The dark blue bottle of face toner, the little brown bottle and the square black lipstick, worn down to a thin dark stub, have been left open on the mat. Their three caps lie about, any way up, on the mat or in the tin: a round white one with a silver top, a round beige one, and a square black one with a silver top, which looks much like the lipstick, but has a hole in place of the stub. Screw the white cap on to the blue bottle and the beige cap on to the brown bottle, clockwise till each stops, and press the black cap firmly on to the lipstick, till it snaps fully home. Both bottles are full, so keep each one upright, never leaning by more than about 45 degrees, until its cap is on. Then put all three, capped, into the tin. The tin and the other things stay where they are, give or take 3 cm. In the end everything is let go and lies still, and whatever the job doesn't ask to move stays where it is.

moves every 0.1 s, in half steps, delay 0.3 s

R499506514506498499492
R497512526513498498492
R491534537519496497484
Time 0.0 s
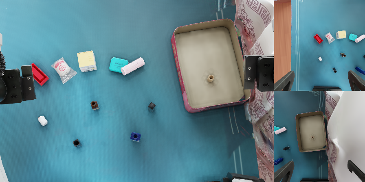C577 R571687310496588547600501506094 L434690301499590544600498507094

R486544542525492496484
R474570540527488497484
R468590541527486497484
R462610540525486498484
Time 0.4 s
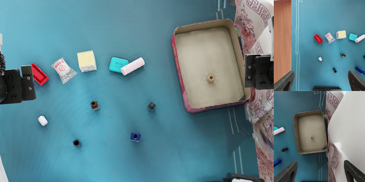C577 R570698313495588547600501508071 L434690301499590544600498507094

R462614544527486499491
R462612544525486498500
R462610542525486498500
R467596537520488500500
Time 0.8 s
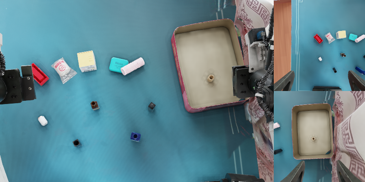C577 R564723313492588547599501516053 L434690301499590544600498507094

R472592532516490501500
R478574533512492500500
R480564531508494499500
R484538532508496499500
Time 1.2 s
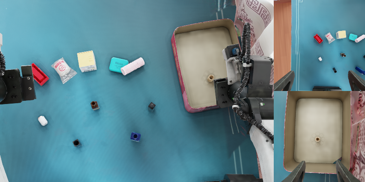C577 R559743313489588546598501522053 L434690301499590544600498507094

R489524528508498501500
R492508521508500501500
R493502515508500501500
R494500509
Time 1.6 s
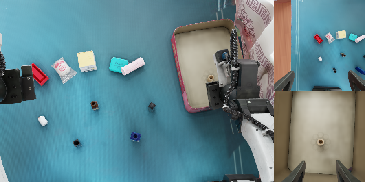C577 R557751315488588546597501524053 L434690301499590544600498507094

R495500507
R495500505
R495500505
R495500503
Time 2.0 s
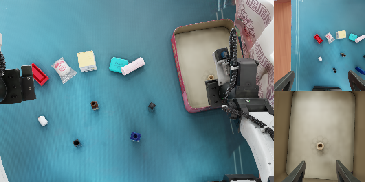C577 R557751317488587548597501524053 L434690301499590544600498507094

R496502501
hold
hold
hold
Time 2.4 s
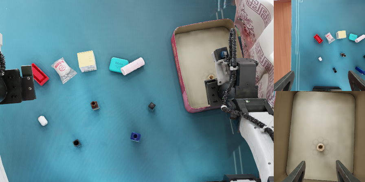C577 R557751317487586549597501525053 L434690301499590544600498507094

hold
R499506514504500501500
R497512528508500501500
R497530530504502501500
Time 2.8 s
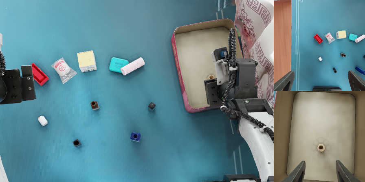C577 R557751317487586549597501524053 L434690301499590544600498507094

R495542530502502500500
R495538526
R498530522502500500500
R498518520
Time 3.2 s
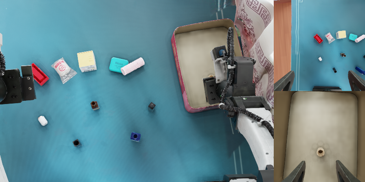C577 R556758320487587548597502524053 L434690301499590544600498507094

R499514518502500498500
R500508512
R501502508
R501496506
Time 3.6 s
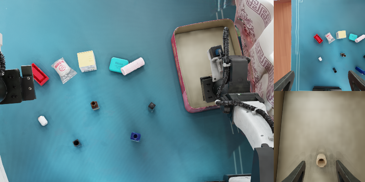C577 R555762322487587547597502524053 L434690301499590544600498507094

R501496506
R501496506502500500492
R503496505502500500492
R503496505502500500484
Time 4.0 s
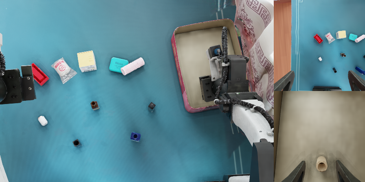C577 R555763322487587547597502524053 L434690301499590544600498507094

R501498504502500500484
R502498502502500500484
R502498502500500500484
R502498500500500500484
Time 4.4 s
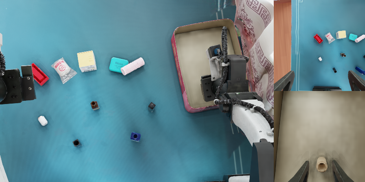C577 R555762323487587548597502524033 L434690301499590544600498507094

R502498500500500500486
R502498500500500500489
R500498500500500500489
R500500500500500500493
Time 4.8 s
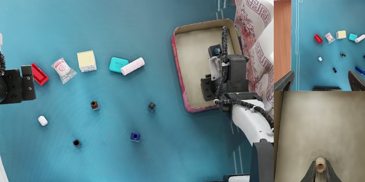C577 R555762323487587548597501524016 L434690301499590544600498507094

R500500500500500500493
R500498500500500500493
hold
hold
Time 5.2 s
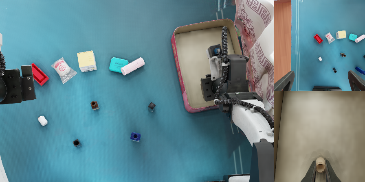C577 R555762323487587548597501524016 L434690301499590544600498507094

hold
R500488500 L516496521514498490492
R500476500 L533492543528496479492
R489448502486508510490 L566488565544498461484
R477422506474516520490 L596474576558502447484
R447412490441536546490 L632476579563510432484
R417426455406552570490 L655480577563518422484
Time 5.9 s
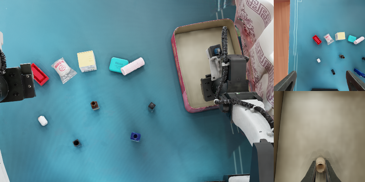C577 R555760324487588546597503522016 L438694306506586550599488509077

R396444433383560587490 L670486573556528415484
R388456421367562594490 L674484572551536410487
R392444436372562593490 L673482568543544408493
R393422460382562591490 L671482557535550409500
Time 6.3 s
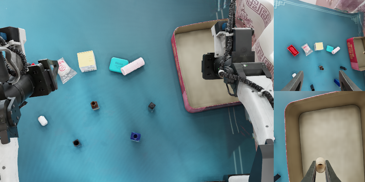C577 R548745330472591531596529502016 L456700313533570563591458500056

R402412480389562588490 L666496550521554416500
R408408492391562586490 L659518543506558424500
R418418495396558581490 L642526538497556438500
R425426497399552575490 L624526533493552448500
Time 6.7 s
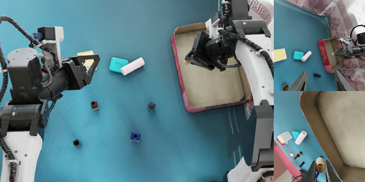C577 R532737331437577498569555452016 L484711321572541555560422480049

R438434495411544565490 L601512526497542459500
R448440497425536558490 L587500524500534467500
R457448492439528546490 L566474520508524477500
R463458489451520538490 L552460517513518484500
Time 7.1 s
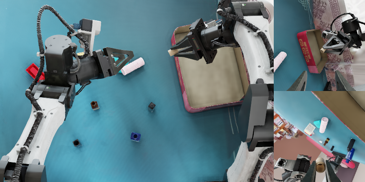C577 R523730333416553491538547420016 L501725326590529534536408482049

R475472489462514530490 L533456510516512489500
R482482487471508523490 L521464508514510492500
R484486487478504518490 L515472507509508494500
R486488487481502515490 L513476504507508493500
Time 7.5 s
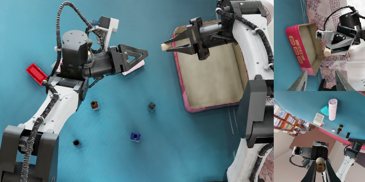C577 R520726333409541492524537410016 L507724327593523529529407480049

R488490486483502513490 L513476506509508494500
R488492486483502513490 L513476506509508496500
R488494486484502511490 L511480504507506495500
R492496488488500508490 L508486501505504497500
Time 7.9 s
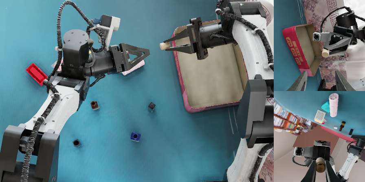C577 R519725333408539492523536409016 L508723327593522528528406479049

R493496493491500506490 L504496499
R497498493493500503490
R499502496
R501504496
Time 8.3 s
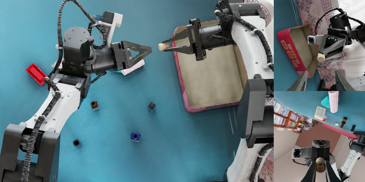C577 R518724332406533492520533408016 L509721328595519526526407475049

R501504496
R500504498
R500504498
hold
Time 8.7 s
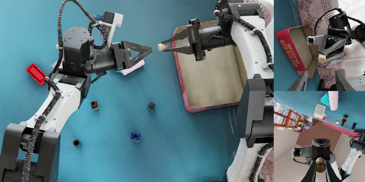C577 R518724332406533491520531407016 L509721328595519526526407475049

hold
hold
hold
L509500506
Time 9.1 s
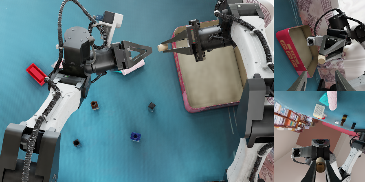C577 R518724332406533491520531407016 L509721328595519526526407475049

L518498511502500498500
L530500514
L534502516503498496500
L529502517
L523502518505496497500
L515498519504496499500
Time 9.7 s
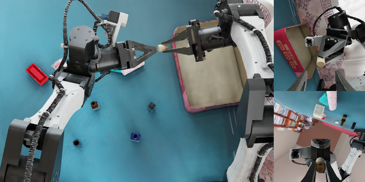C577 R518724332406533491520530407016 L514721328596518523524406475049

L513498517504496499500
L507496516504494501500
L504498513502494500500
L498498512502494500500
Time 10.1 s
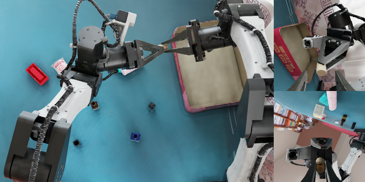C577 R518724332406533491520530407016 L518722329596516522522406474049

L498498512502494500500
L496500511502494500492
L496500511502494500492
L496500509502496500484
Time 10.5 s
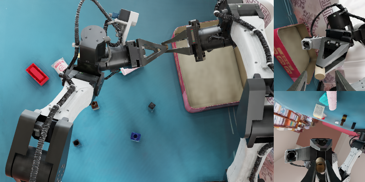C577 R518724332406533491520530407016 L518722329596516523522406474047

L497500506502498500484
L497500504502498500484
L498500502502498500484
L498500502500500500485
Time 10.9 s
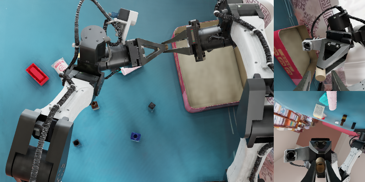C577 R518724332406533491520530407016 L518722330596516524522406474026

L498498500500500500488
L498498498500500500489
L500498498500500500493
L498498498500500500493
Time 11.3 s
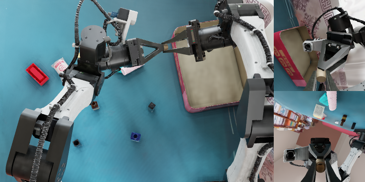C577 R518724332406533491520530407016 L518722331595516525523406474016

L498498498500500500493
hold
hold
hold
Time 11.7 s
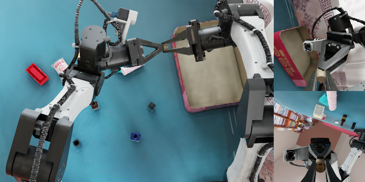C577 R518724332406533491520530407016 L518722331595516525523406474016

R500500502502498500520
R500500502502500500520
R500500502500500500515
hold
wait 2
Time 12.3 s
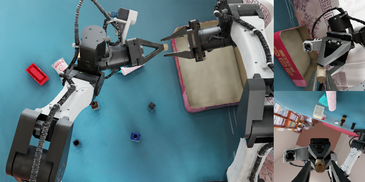C577 R518725332406534491520530407035 L518722331595516525523406474016

R508494501 L487498494498498502490
R516492503 L474498489495496503490
R536482504500502500500 L446514470470474519490
R555472508500506498500 L419534453447452535490
R562462507501514496500 L392566432417428554490
R560458505501520492500 L374600422395414566490
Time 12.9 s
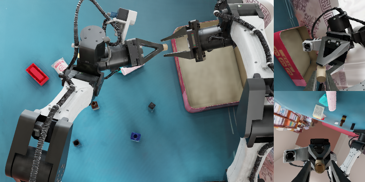C577 R519724332406534490521532408035 L515721329593520529527406480016

R541460497501518492500 L367620413384408571490
R528456493503516494500 L365626403380408570490
R519462497505512497500 L372604398388410567490
R516474501505510497500 L376570396397412567490
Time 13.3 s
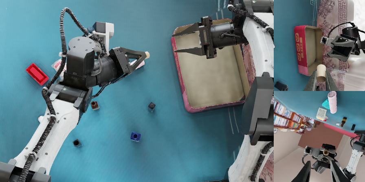C577 R526722333407536496516531406035 L501724322573550546546414520016

R514484502502508498500 L382554401405416564490
R514484501502506498500 L383548404409418563490
R514480501504506499500 L394560412414428558490
R513480498504506499500 L404568414419438553490
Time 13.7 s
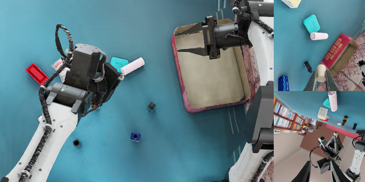C577 R527720333407537499513531406035 L485734312533588534543453577016

R511480498504504499500 L428558424440456540490
R506486499 L446546437458472531490
R502494500 L462528451472484521490
L471522458475490516490
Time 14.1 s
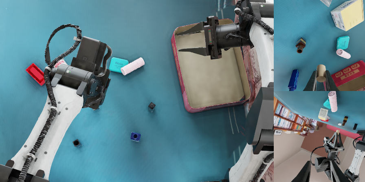C577 R528717333407537502511532406035 L476742306510599513526485595016

L473522459475494514490
L475522459475494514490
L475520461477494514490
L475520461477496514490
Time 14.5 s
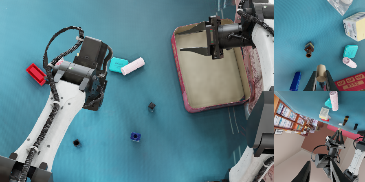C577 R528717333407538502511533406035 L475742305508599512523486596016

L478516464479496513490
L483510471484498509490
L488504477489498506490
L493502484493500503490
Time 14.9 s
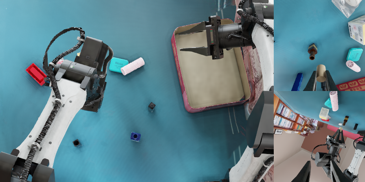C577 R528717333407538502511533406035 L473744303504600507522492597016

L497500491
hold
hold
hold
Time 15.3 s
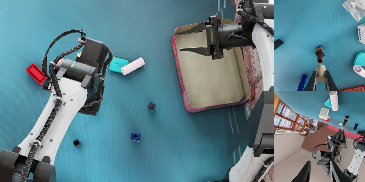C577 R528717333407538502511533406035 L471745300501600502521498598016

hold
hold
hold
L500504502
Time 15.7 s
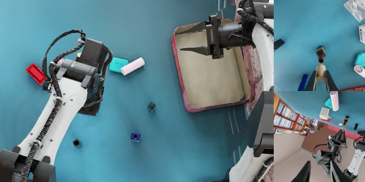C577 R528717333407538502511533406035 L471745300501600502521498598016

L497510504
L499516504
L499520504
L503524507
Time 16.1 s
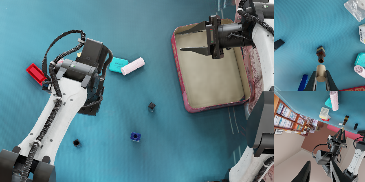C577 R528717333407538502511533406035 L471745300501600502521498598016

L504524511
L506524513
L505522515505502497490
L504522511
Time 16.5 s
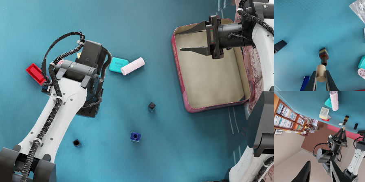C577 R528717333407538502511533406035 L470747299500600499520501598016

L504516513
L506508513507502497490
L506508513507502497490
L508506514507502497490
